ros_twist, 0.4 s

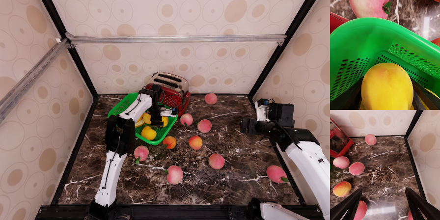R 335 -337 225, 68 -7 -73, -10 -100 1, 90. L 471 82 67, 7 -31 -95, -99 5 -9, 81. Camera -54 62 800, 64 0 -77, 0 -100 0

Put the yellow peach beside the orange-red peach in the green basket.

right_twist: {linear: {x: 0.000, y: 0.000, z: 0.000}, angular: {x: 0.00, y: 0.00, z: 0.00}}
right_gripper: {position: 0.091}
left_twist: {linear: {x: -0.001, y: 0.002, z: -0.002}, angular: {x: 0.00, y: 0.01, z: 0.01}}
left_gripper: {position: 0.076}
